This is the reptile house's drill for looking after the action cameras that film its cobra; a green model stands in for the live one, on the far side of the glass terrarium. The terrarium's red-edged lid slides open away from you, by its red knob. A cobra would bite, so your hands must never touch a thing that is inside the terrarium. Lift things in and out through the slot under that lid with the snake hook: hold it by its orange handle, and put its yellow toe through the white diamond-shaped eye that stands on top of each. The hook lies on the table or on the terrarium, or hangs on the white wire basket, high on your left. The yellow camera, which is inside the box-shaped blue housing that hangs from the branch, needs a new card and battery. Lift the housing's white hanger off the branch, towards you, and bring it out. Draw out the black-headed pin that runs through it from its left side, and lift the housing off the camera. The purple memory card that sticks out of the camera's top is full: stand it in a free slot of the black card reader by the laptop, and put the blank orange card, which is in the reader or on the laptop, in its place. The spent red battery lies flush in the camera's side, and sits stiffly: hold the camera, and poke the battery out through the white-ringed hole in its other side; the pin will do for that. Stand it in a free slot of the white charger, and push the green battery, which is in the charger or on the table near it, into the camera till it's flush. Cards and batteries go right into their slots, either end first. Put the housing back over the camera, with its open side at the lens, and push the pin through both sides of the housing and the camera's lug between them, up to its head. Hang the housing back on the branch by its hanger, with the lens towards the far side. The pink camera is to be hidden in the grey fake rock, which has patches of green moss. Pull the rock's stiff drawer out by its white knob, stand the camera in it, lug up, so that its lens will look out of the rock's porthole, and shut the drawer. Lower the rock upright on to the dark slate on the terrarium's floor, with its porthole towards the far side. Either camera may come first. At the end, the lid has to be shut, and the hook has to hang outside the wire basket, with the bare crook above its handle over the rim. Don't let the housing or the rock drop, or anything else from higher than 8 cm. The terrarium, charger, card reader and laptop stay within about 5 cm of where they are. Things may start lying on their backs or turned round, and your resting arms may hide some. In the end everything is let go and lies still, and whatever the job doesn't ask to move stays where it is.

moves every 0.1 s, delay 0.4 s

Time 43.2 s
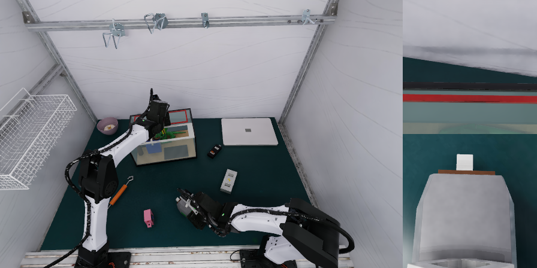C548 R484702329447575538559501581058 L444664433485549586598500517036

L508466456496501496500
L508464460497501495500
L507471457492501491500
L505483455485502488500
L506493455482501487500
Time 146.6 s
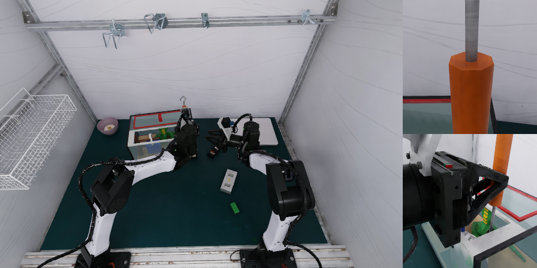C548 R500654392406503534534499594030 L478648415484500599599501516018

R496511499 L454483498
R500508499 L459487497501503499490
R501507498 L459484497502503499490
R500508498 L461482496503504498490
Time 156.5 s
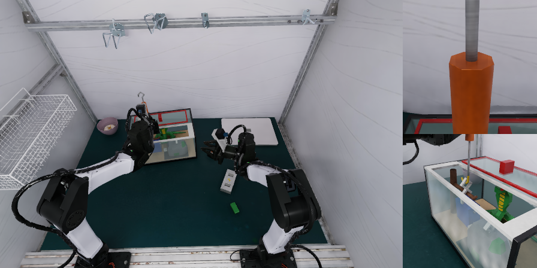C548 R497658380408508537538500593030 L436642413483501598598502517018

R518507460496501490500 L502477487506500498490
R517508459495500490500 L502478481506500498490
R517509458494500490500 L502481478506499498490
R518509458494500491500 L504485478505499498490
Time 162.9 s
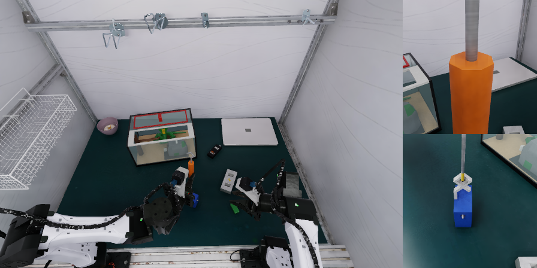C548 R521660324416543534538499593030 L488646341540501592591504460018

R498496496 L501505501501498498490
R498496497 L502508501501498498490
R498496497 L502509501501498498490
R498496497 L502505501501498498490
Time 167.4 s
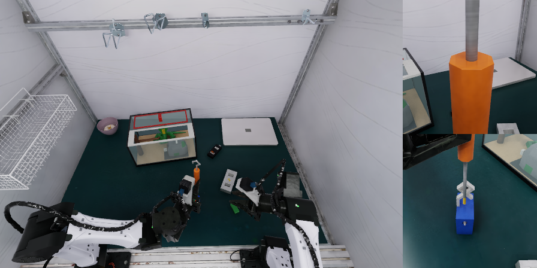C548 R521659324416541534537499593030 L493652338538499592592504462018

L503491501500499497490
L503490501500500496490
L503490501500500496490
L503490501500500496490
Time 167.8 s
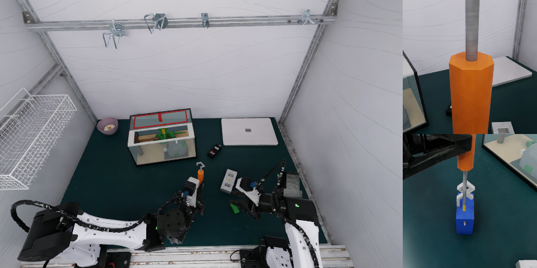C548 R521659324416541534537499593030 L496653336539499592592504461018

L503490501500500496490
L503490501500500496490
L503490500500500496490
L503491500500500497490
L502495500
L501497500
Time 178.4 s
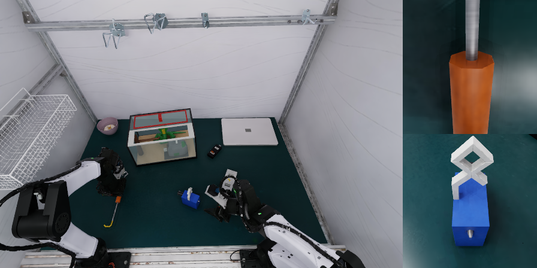C548 R501688331420551532538501592063 L402708348499600504600501501018

L500502495
L500502495
L500502495
L501501497
L501501498
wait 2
R491506505 L500505500
R483512510 L500510500
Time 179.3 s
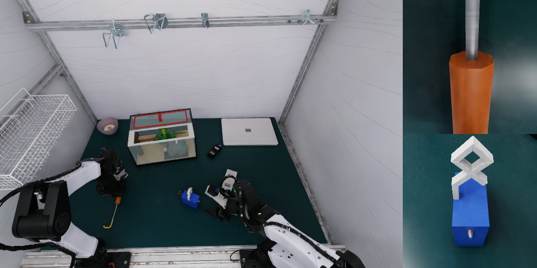C548 R501688331420551532538501592063 L402708347499600502600501500018

R478515514 L500509501
R477514516 L500505504
R483502514503503503500 L500500507503500500514
R488490512505503505500 L500499506503500500511
R493487509504503505500 L500499505503500500509
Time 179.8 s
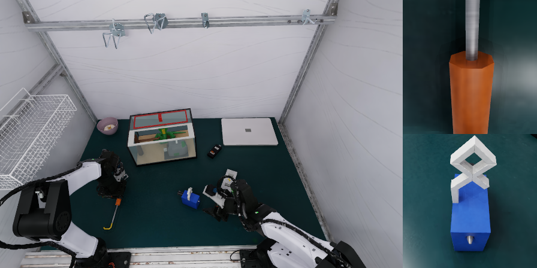C548 R498691332421553531537501593063 L402710345499600500600501500018

R496491506502502503500 L500499504
R497494503 L500499504
R497496502 L500499503
R492499504 L500486503
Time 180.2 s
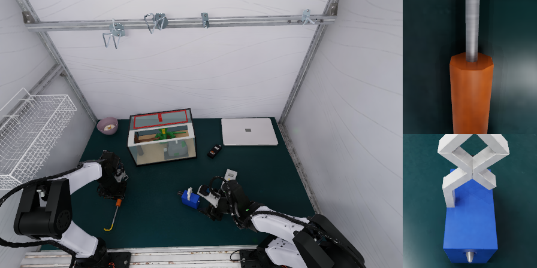C548 R494696335422553531538501593063 L402711346499600500600501500029

R486503506 L500472502
R482506508 L500458502
R480504512501501503500 L501447504
R483495513503502504500 L501458502
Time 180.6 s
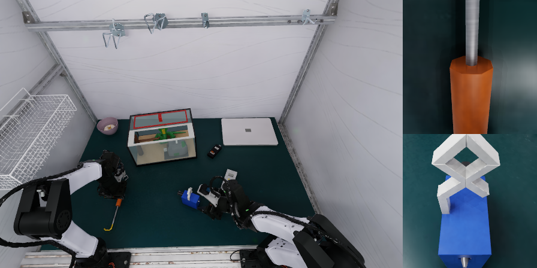C548 R494695336421552533538500592063 L402711346499600501600501500029

R486488513504502505500 L507468497500506498500
R489484511504502505500 L513474493499511495500
R491486509503501504500 L517479495501514493500
R493489507501501503500 L520482499504516492500
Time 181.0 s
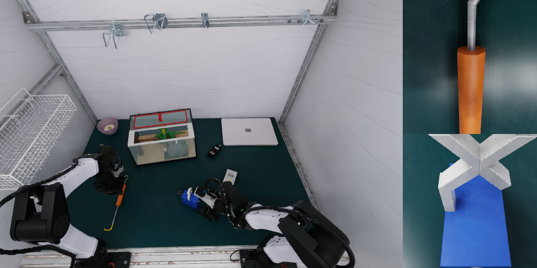C548 R491701336423556530538502593063 L402701348499600503600501500029

R493490506501501503500 L524486500505519491500
R493491505501501503500 L527488501505522489500
R493491505501501503500 L529489501506524488500
R494491505 L530489501507525487500
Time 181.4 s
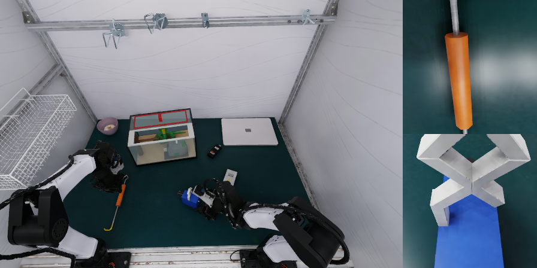C548 R489700337422553532538500592063 L404696347503600501600497493029

R494492505 L531490502508525487510
R495493504 L532490502509525487510
R495492505 L532491502510525486506
R495493504 L532491502510525486500
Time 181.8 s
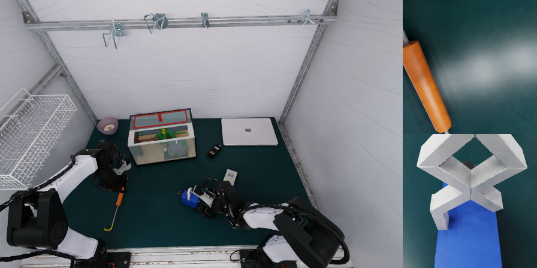C548 R489700337422553533539500592063 L410695346512599501596489476029

R495493504 L532491502511525486500
R495493504 L533491502511525486500
R495493504 L533492502511525485500
R495493504 L533492502511524485500
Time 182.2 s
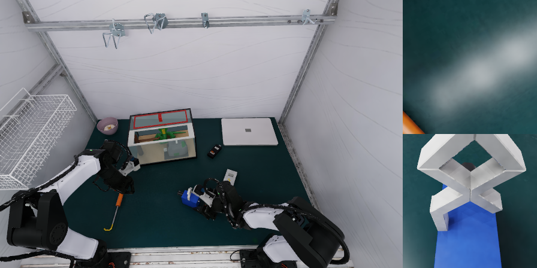C548 R489699337422553533539500592063 L419694346525597501585479451038

R495493504 L533493502512524485500
R496494504 L534494501511524485500
R497497502 L534494501511524484500
L533494502511524484500
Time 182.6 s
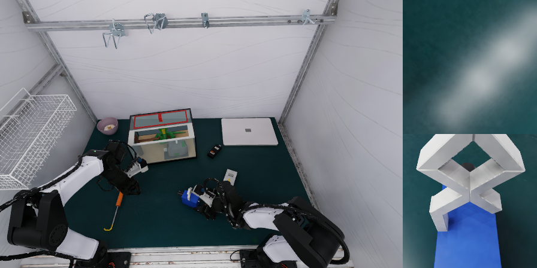C548 R489699337421552533539500592063 L427693345537593500568473432038

L533495501512524484500
L534494500512523484500
L534494500512523483500
L534494501512523483500
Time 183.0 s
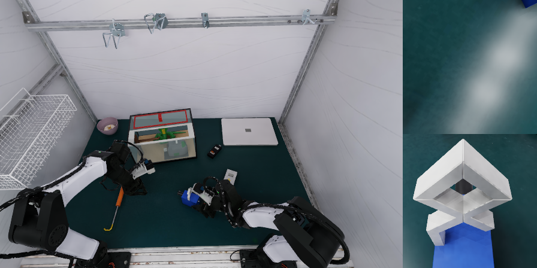C548 R488697339421551534539500592063 L435692345548588499548473416038

L534494501513523483500
L533493500513522483500
L526492500510516486500
L523492500509514486500
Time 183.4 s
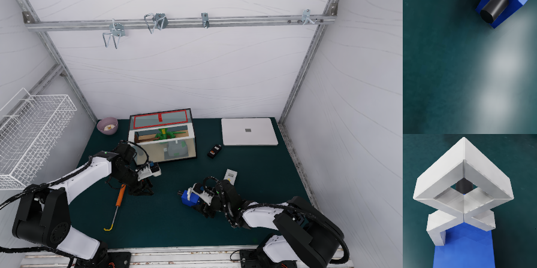C548 R488698338421551534539500592063 L443692345558582496525477406038

L521493500508513487500
L521494500508513488500
L520494499507511489500
L519493499506510490500
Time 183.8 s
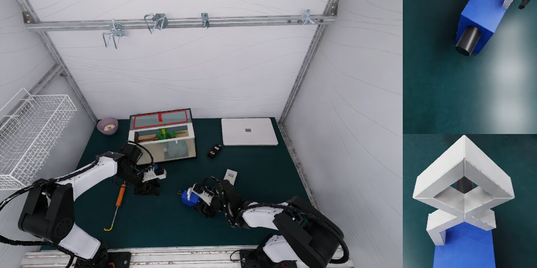C548 R488698338421551534539500592063 L450692345566575492505484401038

L518493499506509490500
L517494499506509490500
L516493500505509490500
L513494499504507492500
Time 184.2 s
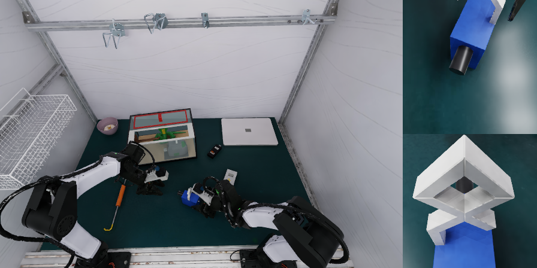C548 R488698338421551534539500592063 L454691345570570489494491401038

L511494499502505494500
L509492500502503495500
L508492500502503495500
L508492501502502495500
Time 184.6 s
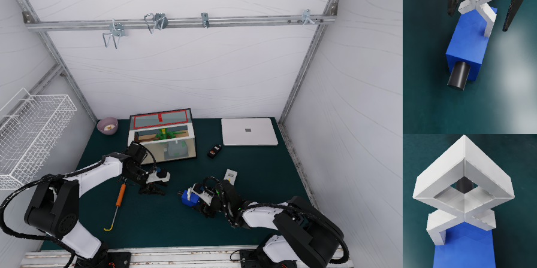C548 R488698338421551534539500592063 L457691345573567487487495401038

L508493501502502495500
L508493501501502495500
L507493500501502496500
L507493500501502496500
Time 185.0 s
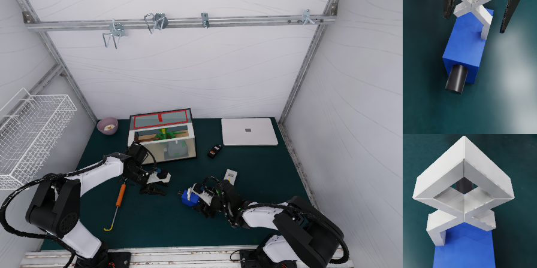C548 R488698338421551534539500592063 L458692345573566486485496401038

L507493500501502496500
L507493500501502496500
L507493500501502496500
L507493500501502496500
L506494500501501496500
L505495501501501497500
L503496502
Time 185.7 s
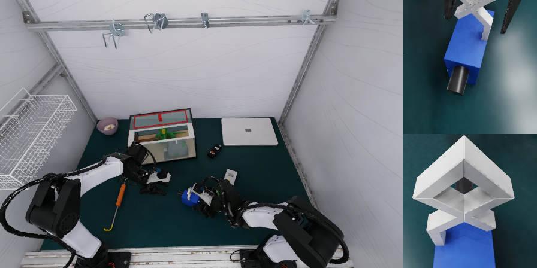C548 R488698338421551534539500592063 L458691345574566487484497401038

L502497501
L502497502
L501497502
L501497502
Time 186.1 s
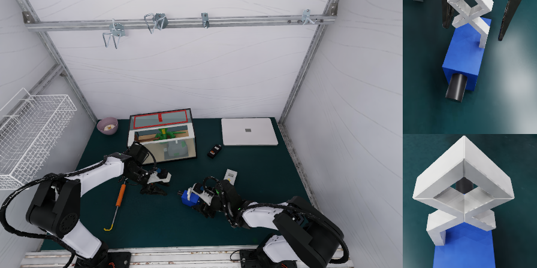C548 R488698338421551534539500592063 L459691344575564485483498401038

L501497502
L501497502
L501497502
L501498502
L501499501
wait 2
R500500500500500500492
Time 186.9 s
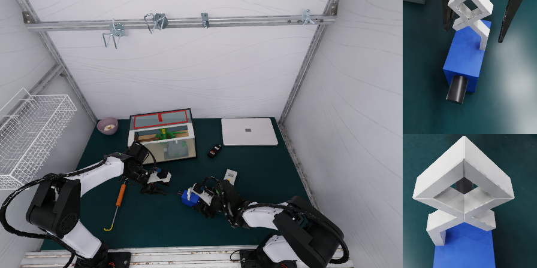C548 R488698338421551534539500592063 L460690345576564486483498402038

R500500500500500500492
R500500500500500500484
R500500500500500500484
R500500500500500500484
R500500500500500500484
R500500500500500500484
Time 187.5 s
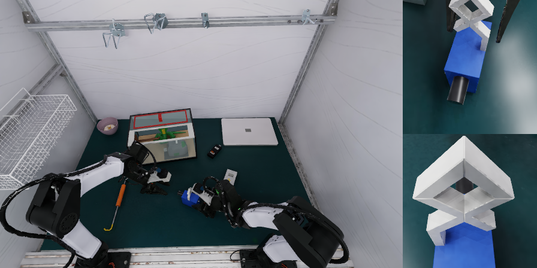C548 R488698338421551534539500592053 L460690345576564486483499402038

R500500500500500500484
R500500500500500500492
R500500500500500500492
R500495501500497500492
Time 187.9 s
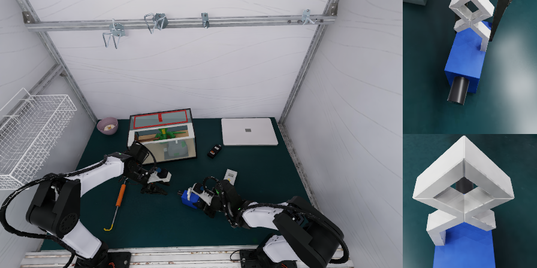C548 R488698338421551534539500592037 L460690345576564486483499402038

R500490501500494500490
R501491501500488500490
R501492501500483500490
R500495499501481501490
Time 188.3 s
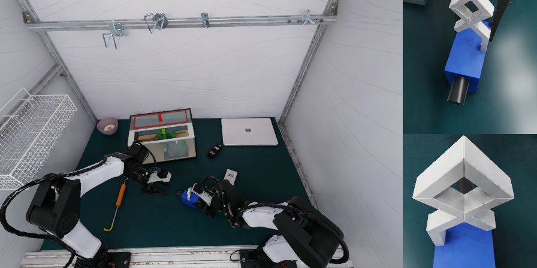C548 R488698339421551534539500592036 L460690345576564486483499402038

R497498495501480501490
R497502491500484502490
R498503491500488502490
R498504493500492503490
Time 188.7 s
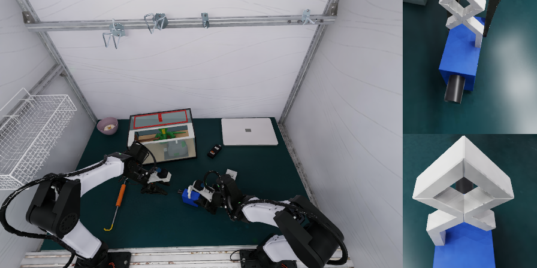C548 R488696341419552527532500595036 L460690345576564486483499402038

R499504494500494502490
R499503495499496502490
R501503495499497501490
R502503495498497501490
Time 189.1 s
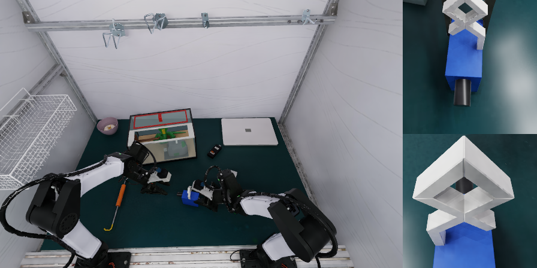C548 R488697341417552518521500598036 L460690345576564486483499402038

R502503495
R502503495
R502503495
R502502495
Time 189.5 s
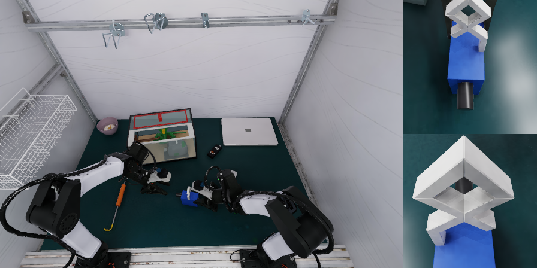C548 R487698341416551516519499598036 L460690345576564486483499402038

R502502495
R501502495
R501503495
R501502496
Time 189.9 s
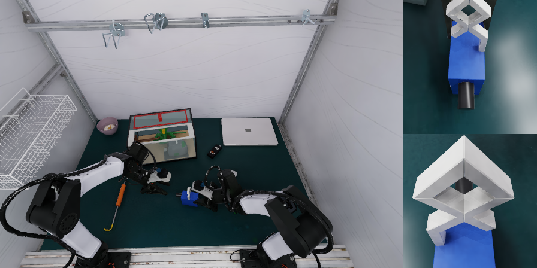C548 R487698340415551516518499598036 L460690345576564486483499402038

R501502496
R501502496
R501502496
R501502496
R501502496
R501502497
R502502497
R502502498
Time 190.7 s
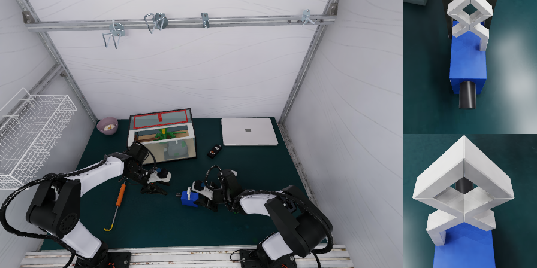C548 R487698340415550515517500599036 L460690345576564486483499402038

R502502498
R502502498
R501502498
R501502498
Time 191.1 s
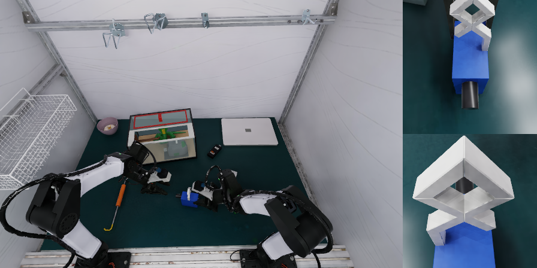C548 R487698340415550514516500599036 L460690345576564486483499402038

R502502498
R502502498
R501502498
R501502498
R502501498 L508507499
R502501498 L516514497
R501501498 L521520496
R501501498 L519524496
R502501498 L514522500499497501500
R501500498 L511519502500497501500
R501501498 L508517503500497501500
R501501498 L507516503500497502500
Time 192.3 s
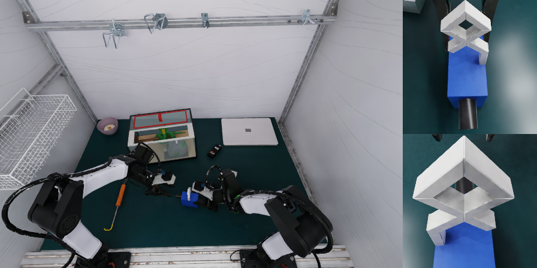C548 R487698340415550514516500599036 L465692343576563484480500402038

R502500499 L503514502500497503500
R501500499 L503513501500498503500
R501501498 L502514501500498503500
R501501499 L502516501500498503500
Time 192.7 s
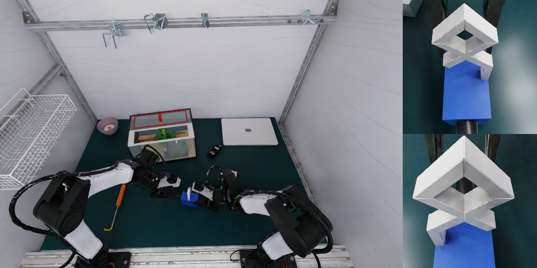C548 R487698340415550514516500599036 L469695342577562484480500402038

R501501498 L502518500499497504500
R501501498 L501516501500497504500
R501501499 L499514502500497504500
R501501499 L498512502500498504500
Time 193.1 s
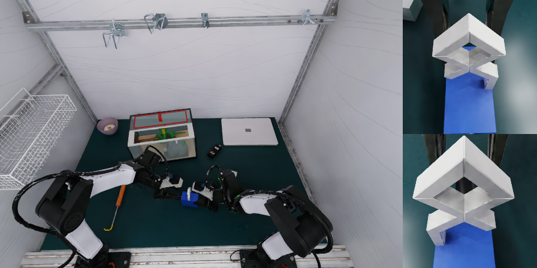C548 R487698340415550514516500599036 L472697342578561485481500402038

R501501499 L497512502500498504500
R501500499 L496512502500498504500
R501501499 L496511502500498504500
R501501498 L496511502500498504500
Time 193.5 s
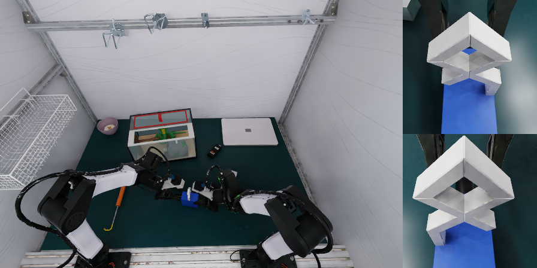C548 R487698340415550514516501599036 L473698342578561485481500402038

R501500499 L496511502500498504500
L496511502500498504500
R501501499 L496510502500498504500
R501501498 L496509501500498503500
R501501499 L497506500
R501501499 L498505500
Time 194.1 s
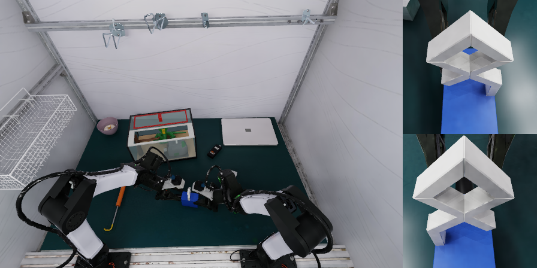C548 R487698340415550514516501599036 L473698342578561485481499402038

R501501499 L498503501
R501501498 L499503501
R501500499 L498503500
R501501499 L498503500
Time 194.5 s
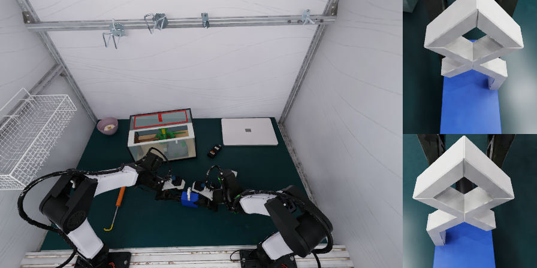C548 R487698340415550514516501599036 L473700342577563485482499402038

R501501499 L498503500
L498503500
R501501499 L498503500
R501501499 L499502500
R501500499
R501501499
R501501499 L500501500500500500462
L500501500500500500462
